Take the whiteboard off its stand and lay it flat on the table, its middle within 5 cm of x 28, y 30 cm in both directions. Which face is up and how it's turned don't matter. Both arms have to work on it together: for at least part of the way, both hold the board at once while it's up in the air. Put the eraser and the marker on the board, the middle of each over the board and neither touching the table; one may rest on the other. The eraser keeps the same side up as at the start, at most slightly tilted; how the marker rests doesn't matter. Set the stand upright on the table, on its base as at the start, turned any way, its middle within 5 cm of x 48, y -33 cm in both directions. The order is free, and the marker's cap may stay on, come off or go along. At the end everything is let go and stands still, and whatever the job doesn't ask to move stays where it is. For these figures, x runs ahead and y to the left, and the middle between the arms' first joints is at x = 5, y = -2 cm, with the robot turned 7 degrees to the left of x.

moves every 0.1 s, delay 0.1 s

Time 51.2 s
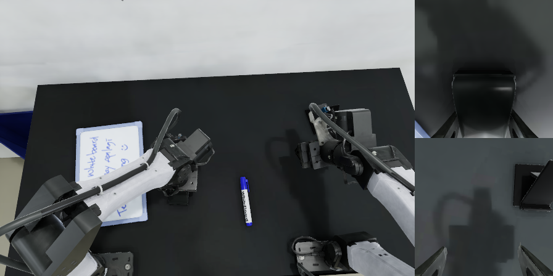C571 R566685306488589543597502524079 L478700285499600499600501496054

R474498485507504501500 L487459521505495496500
R475499484507505501500 L478461523505494496500
R475498484507505501500 L471470522503495498500
R475498485507505502500 L469477522503497498500
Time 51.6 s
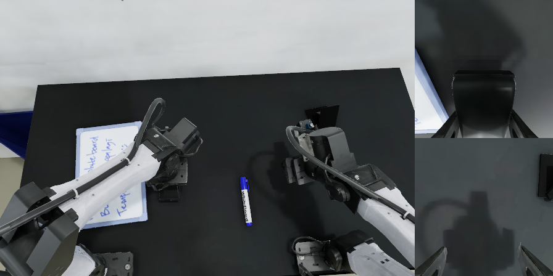C571 R556688298488588545597500526079 L469691289498600498600502504054

R475498486508506502500 L469481523503499498500
R475499485508507502500 L469482523503500498500
R476498485508507502500 L468484523504500498500
R477498486508508502500 L468486524504500498500
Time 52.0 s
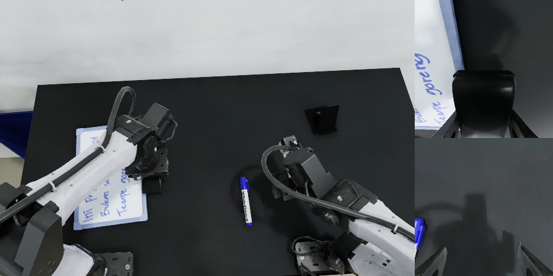C571 R548691290489588547596498527079 L457690294498600496599502510054

R477498487508509503500 L468486524505500498500
R477500486508509502500 L468486524505501498500
R477500486508510503500 L468486525505501498500
R477499486509510503500 L467486526505501499500
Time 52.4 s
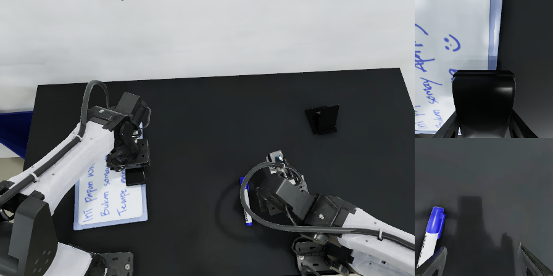C571 R540694282491586550596495526079 L445690300499600496599501514054

R476498488510512505500 L467488527505502499500
R474495489511513507500 L467492525503503499500
R478490497510512508500 L478495519502504500500
R475486499510511510500 L481500516501504500500
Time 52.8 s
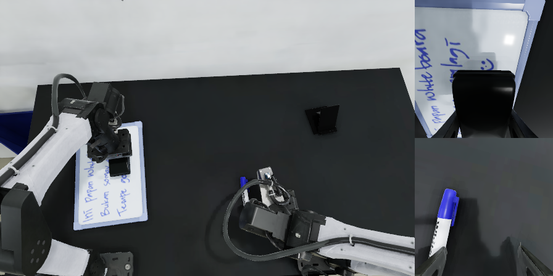C571 R537698276497584554598491520079 L435689306500600499599500516054

R472485498510510510500 L482503515501503500500
R471487495509508510500 L480504516
R475486499508507510500 L487501515502502500500
R478486499507506509500 L493502515503503500500
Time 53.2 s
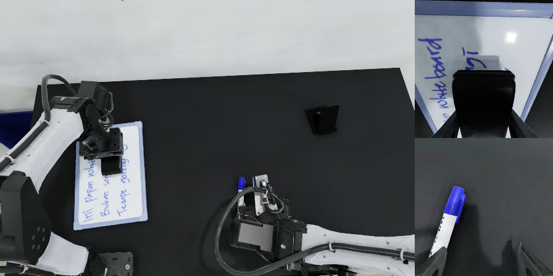C571 R532698273498581558599493514079 L429692306500600496599500515054

R477486499507505508500 L495503515504503500500
R476487498506503508500 L495505513503502500500
R477488498506503508500 L495506509
R478487498506503508500 L496507507
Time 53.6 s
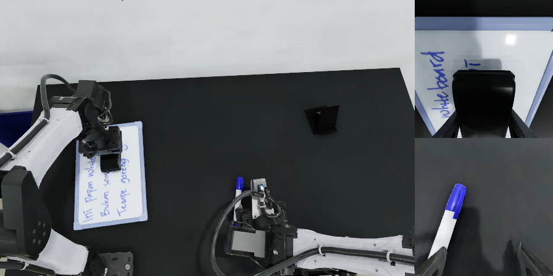C571 R530699272498580560599494510079 L429693309501600499599499513054

R478488498506503508500 L496508505
R478488498506502508500 L496509504
R479488498505502507500 L496509502
R480487499505501507500 L496507501
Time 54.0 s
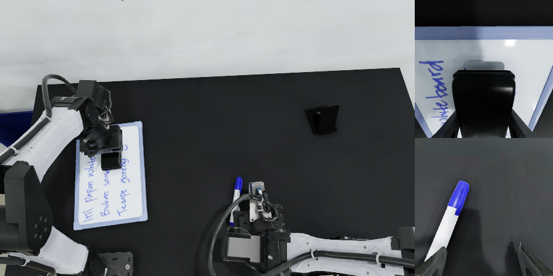C571 R529699271499579561600495508079 L428696311501600500599499512054

R481486501504501507500 L497504500
R483486501504500506500 L497502501
R483487501504500506500 L497502501
R483487501504500506500 L497502501
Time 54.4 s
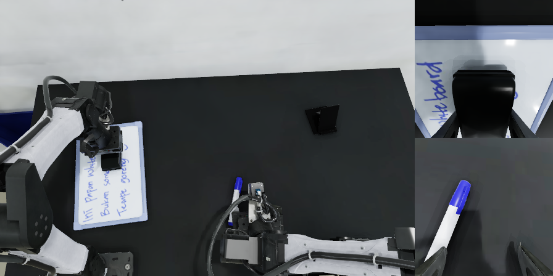C571 R528698270498579562600496508079 L428696310501600500599499512054

R487490502504500505500 L497502501
R492494502503500503500 L498501501
R497497501
R498498500
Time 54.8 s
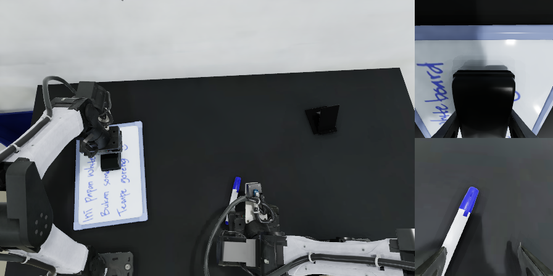C571 R525696271496577564600499508079 L428697310501600499599499512054

L500499502
L500499502
L500499502
L500499502
L500499502
L500499502
L500499502
R491494500499501502500 L500499502
R482488499500502504500 L500499502
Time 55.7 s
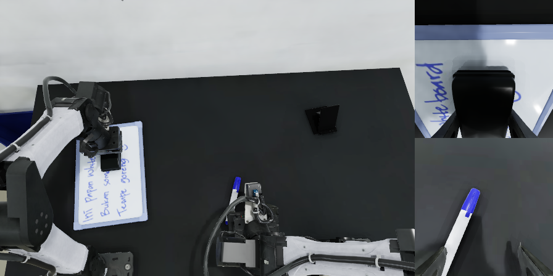C571 R524695271495576565600500508079 L428697310501600499599499512054

R477483499499507503500 L500499502
R479482500499512501500 L500499502
R484492501500519500500 L500499502
R489502500500523500500 L500499502
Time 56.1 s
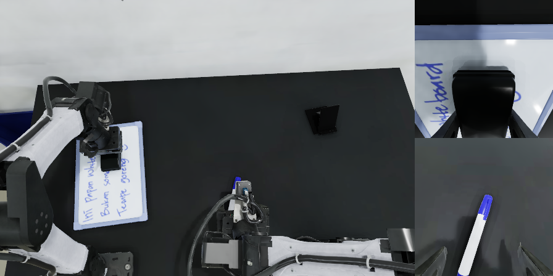C571 R516689271502577564600499498079 L428697310501600499599499512054

R494510500500520502500
R496511500501516504500
R498509500500512504500
R499510499500510502500
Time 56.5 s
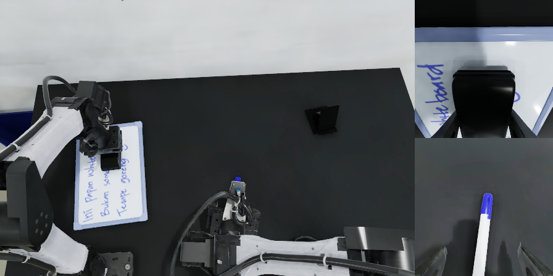C571 R514692271513576564598499481079 L428697311501600499599499512054

R499510499500508501500
R500511499499508501500
R500509499499507501500
R501507499499505500500
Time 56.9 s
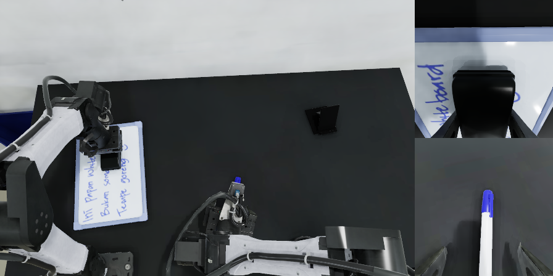C571 R513695271516576563597500475079 L428697311501600499599499512054

R502505499499503500500
R503504499
R503503499
R503503499
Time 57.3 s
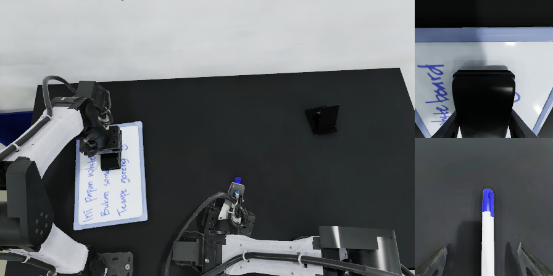C571 R513695271517575563596501473079 L428697311501600499599499512054

R503503499
R503503499
R503503499
R503503499
R503502500
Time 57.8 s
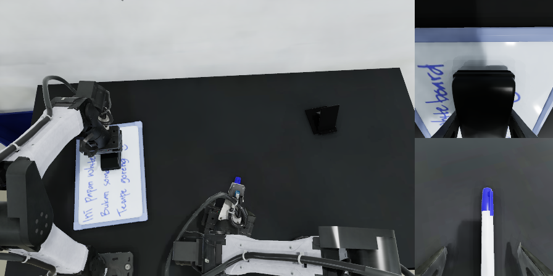C571 R513696271517576563596501472079 L428697311501600499599499512054

R503501500
R503501500
R502501501
R502501501
R502501501
R502501500
hold
R502501500
R502501501
hold
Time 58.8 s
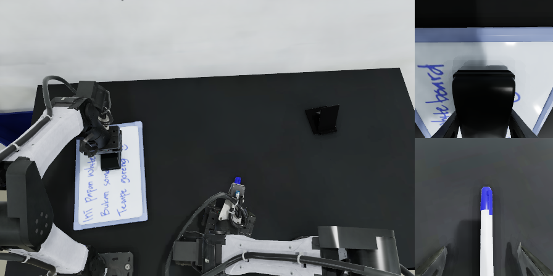C571 R514696271518576562596501472079 L428697311501600499599499512054

hold
hold
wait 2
R509506506499502498493 L500498501501500500529
R519513513499504495493 L500497502501500500529
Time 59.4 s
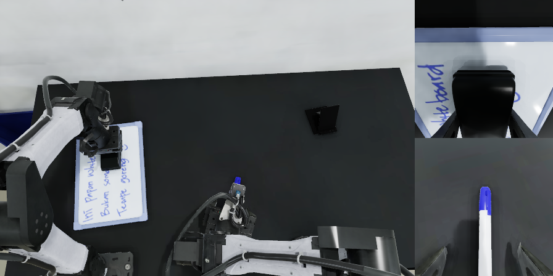C571 R515696271518576562596500472077 L428697311501600499599499512067

R514516516499502497487 L500487507504500500515
R503515515500499500487 L500477511506500500500
R494508509500496501487 L499464510507500500500
R493502505500496500487 L498454508507500500500
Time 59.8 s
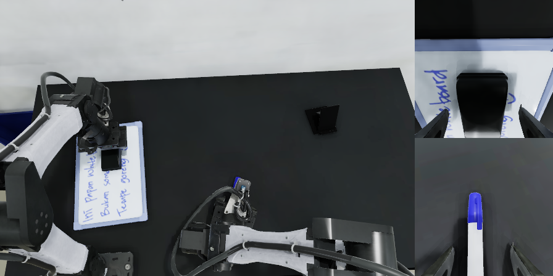C571 R517701275520577561595499470058 L428693314501600502599499512082

R494499503500497500487 L498454506508500500500
R496499503501498500487 L494453500509500500500
R497499503501499500487 L491455490507499501500
R498499503501499500487 L490458487507499501500
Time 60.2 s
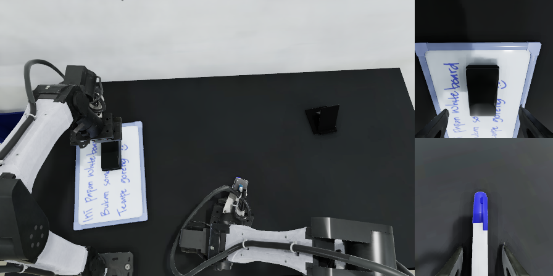C571 R517701275519577561596499472037 L427681313501600506599498513082

R498499503501499500487 L489455490509500501500
R498499503501499500487 L487454489510501501500
R499499503501500500487 L487458491510502501500
R499499502501500500487 L487457491512502502500
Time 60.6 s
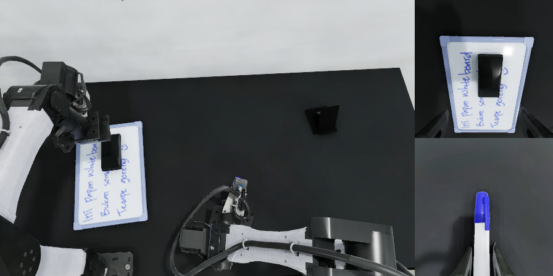C571 R516702275518577562596499473019 L423668310500599514599498514082

R499499502501500500489 L487456490512502502500
R499499501500500500490 L488460491511502502500
R499499501500500500493 L488457491511503503500
R499499501500500501493 L488457489511503503500
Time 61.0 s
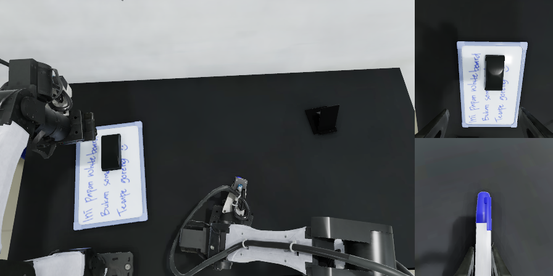C571 R516701275518576562596499473018 L419656309499597524599498513082

R498499501 L488460490510503502500
L488458489511503502500
L488457488511503502500
L491461489510503502500
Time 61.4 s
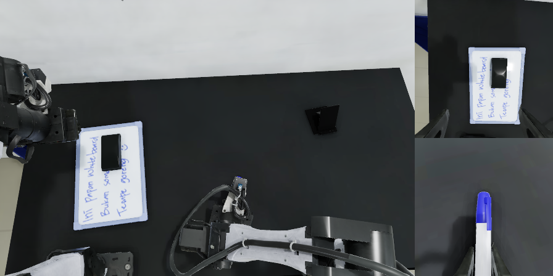C571 R516702276518576562596499473018 L414644306496594533599500513082

R496493500500500502490 L492459489511503502500
R493487501501500504490 L492458488511504501500
R490485501501500505490 L493462488511504501500
R483473501501498507490 L498467488509506500500
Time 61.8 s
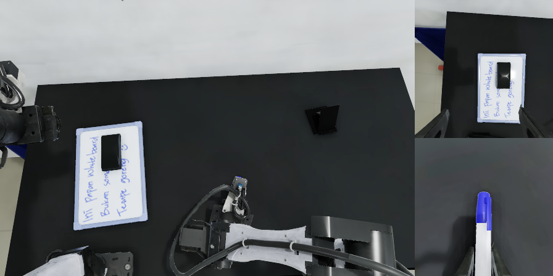C571 R516701276518576562596499473018 L409632304492590543599502513082

R479462501501497508490 L503473486507508499500
R473458501501490505490 L506483488504508498500
R471461501500484502490 L510490490502508497500
R466470501500478498490 L510494492502507498500
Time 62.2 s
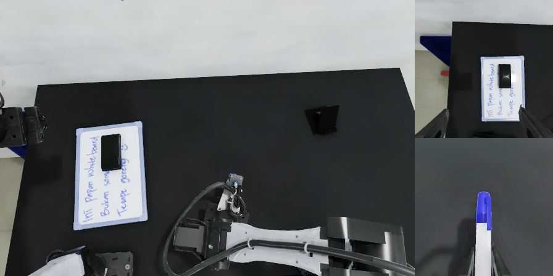C571 R510693277512577563598503479018 L408627302495589546600502509082

R462476501500474497490 L508494494502505498500
R457480501501472498490 L507495495502504498500
R455483501501471498490 L506495494502503498500
R456487500500471498490 L506495495502502498500
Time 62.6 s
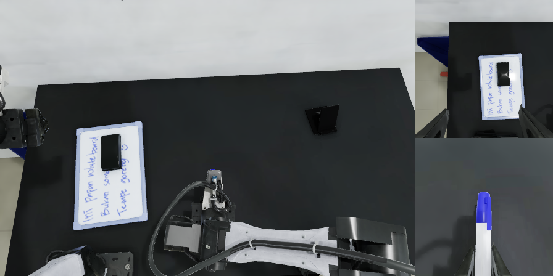C571 R497689278496576565600502504018 L409627302496589546600501506082

R455490499499471497490 L506495495502502498500
R456495499499471496490 L505495495502502498500
R455498498499471496490 L504496496
R457501498498472495490 L502498498
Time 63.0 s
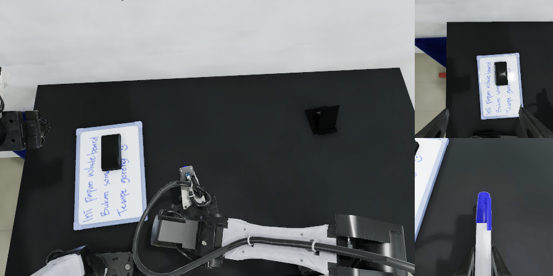C571 R483686280479575563595502530018 L410626300498588547600500504082

R456500497498472496490
R453499497498472497490
R452498496498471498490
R450498495498470499490
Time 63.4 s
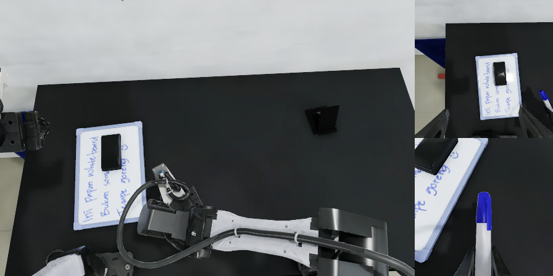C571 R470687281466575556585500552018 L410626300499588548600499504082

R449498494498469499490
R448497493498468499490
R448497492498468500490
R448496492498468501490
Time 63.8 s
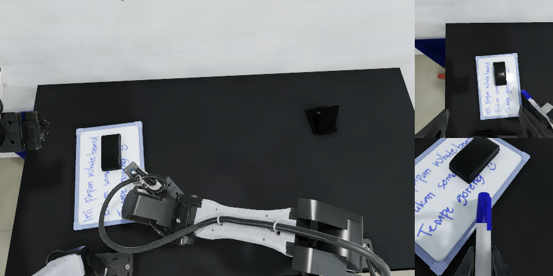C571 R455688283454576545569498573018 L410626300499588548600499504082

R447495492498469501490
R447496491498468501490
R449497489497467501490
R465498487497474501490
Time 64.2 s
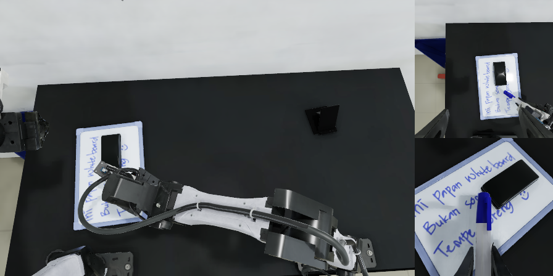C571 R440688284444577531547498588018 L410626300499588548600499504082

R470502486497476501490
R472504486497478501490
R470506487497479502490
R479505488496484501490
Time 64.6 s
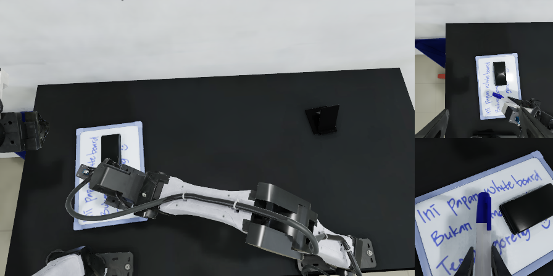C571 R432690284440577521530497595018 L410626300499588548600499504082

R486506488496487501490
R489504488497490502490
R490505488497491503490
R490505489497492503490
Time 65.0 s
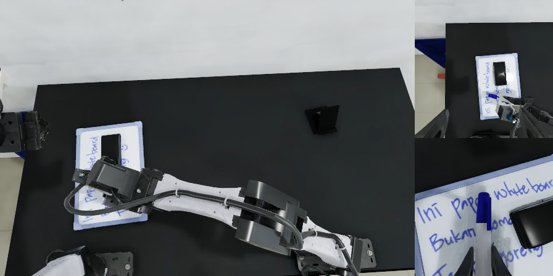C571 R430694283440578516522497597018 L410626300499588548600499504082

R492506489496493502490
R493508490496493502490
R492508491496494502490
R493507491496494502490
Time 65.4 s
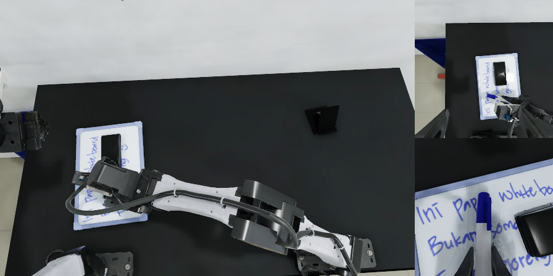C571 R429696282439578514519498598018 L410626300499588548600499504082

R494504491496495501490
R494500491496495502490
R493497491496496502490
R493496491496496503490
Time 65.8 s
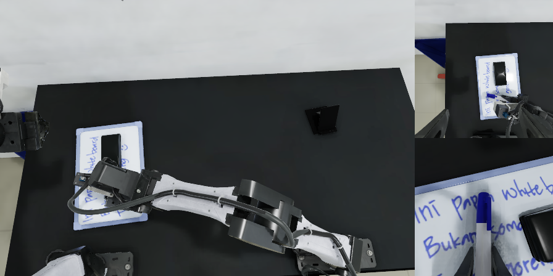C571 R429698282439578513518498598018 L410626300499588548600499504082

R493496491497496503490
R494497491497496502490
R494497493497497502490
R495497495498498502490
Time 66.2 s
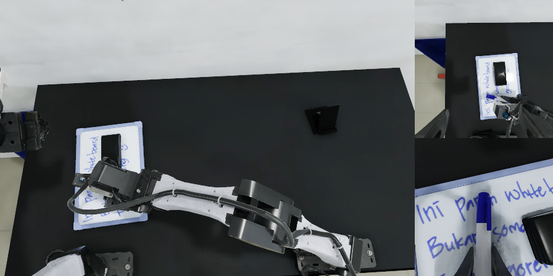C571 R428698281438578510516500599018 L410626300499588548600499504082

R498499496
R499499498
hold
hold
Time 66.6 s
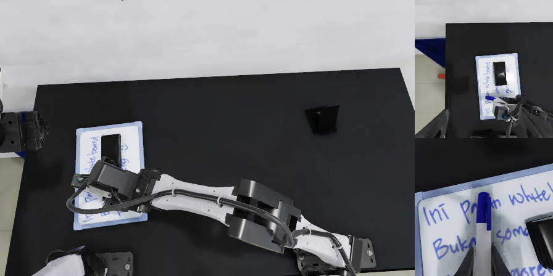C571 R427697280437577508515501599018 L410626300499588548600499504082

hold
R501499499500500500523
R502498499500500500523
R508491499500500500515
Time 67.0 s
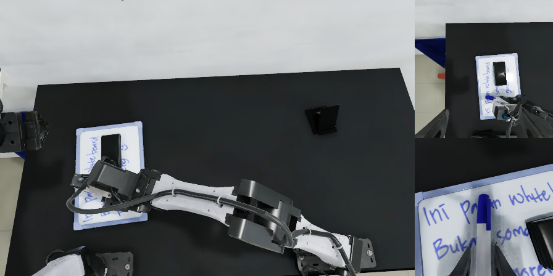C571 R427697280437577508515501599039 L410626300499588548600499504082

R514484499
R524471497
R530452497
R533438498501500504500
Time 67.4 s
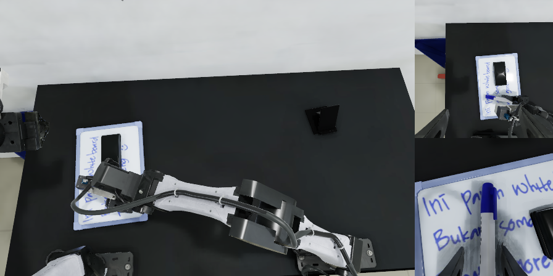C571 R433696278440579507514502599039 L410626300499588548600499504082

R534435499502500504500
R532450499
R529466499
R522483499
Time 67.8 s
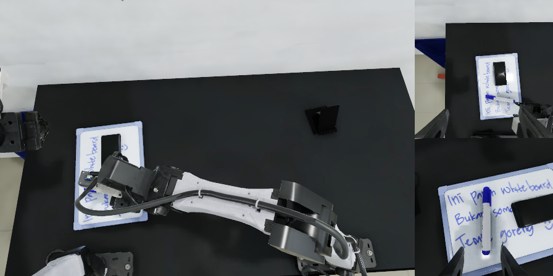C571 R439679278436576509514501599039 L410626300499588548600499504082

R517491500
R512493501
R511491501
R511491501
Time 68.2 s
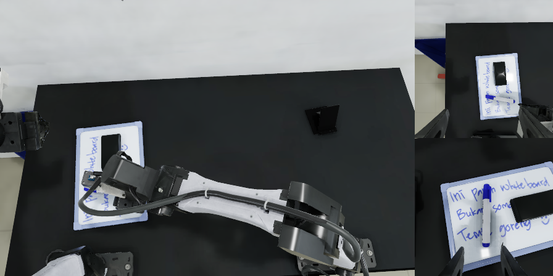C571 R441679277437577508514501599039 L410626300499588548600499504082

R511491501
R508490501
R504492501
R502496500
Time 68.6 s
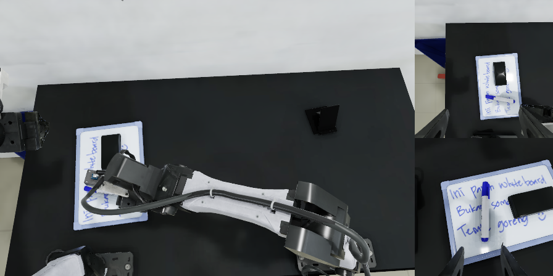C571 R443677278436577509514501599039 L410626300499588548600499504082

R502502499
R501503499
hold
hold
